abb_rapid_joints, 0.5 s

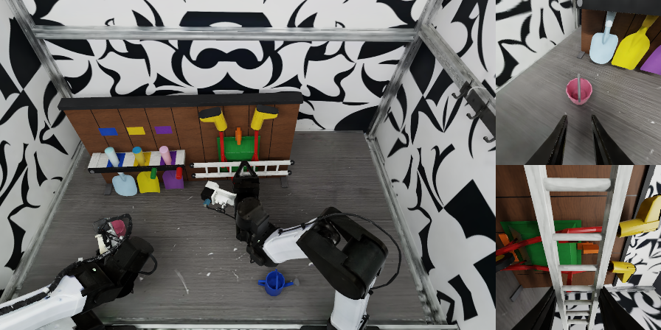R joints 48 103 41 65 44 -92, 386 -61 209, 100 5 3, -3 -2 100, 55. L joints -41 52 15 -20 -54 -52, 227 290 85, 76 41 -51, 48 -88 -1, 36. Camera -127 -58 870, 63 -2 -78, 0 -100 2
T_ROB_R: MoveAbsJ [47.6,103.0,41.3,65.3,44.0,-91.7], vmax, fine, tool0;
T_ROB_R: g_MoveTo 55.4;
T_ROB_L: MoveAbsJ [-40.9,52.2,15.0,-20.0,-53.8,-52.0], vmax, fine, tool0;
T_ROB_L: g_MoveTo 35.8;

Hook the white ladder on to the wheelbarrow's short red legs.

T_ROB_R: MoveAbsJ [47.4,105.0,41.9,64.5,43.9,-92.1], vmax, fine, tool0;
T_ROB_R: g_MoveTo 49.2;
T_ROB_L: g_MoveTo 35.3;
